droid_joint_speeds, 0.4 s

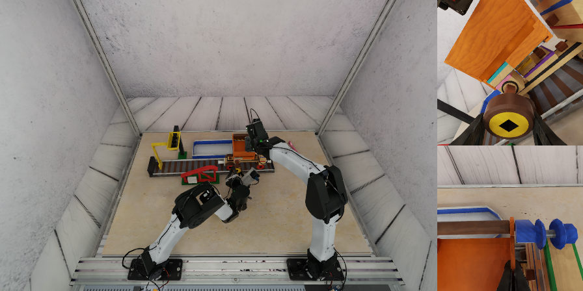R joints 28 114 96 -28 21 18, 507 -110 180, 74 -2 -67, 0 -100 3, 4. L joints -55 131 60 68 -57 44, 396 -24 98, 100 2 -3, 0 -69 -72, 51. Camera -125 54 880, 66 1 -75, 0 -100 -1

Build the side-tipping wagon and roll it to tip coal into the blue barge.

[0.00, 0.00, 0.00, 0.01, 0.00, 0.00, 1.00, 0.00, 0.00, 0.00, 0.00, 0.00, 0.00, 0.89]
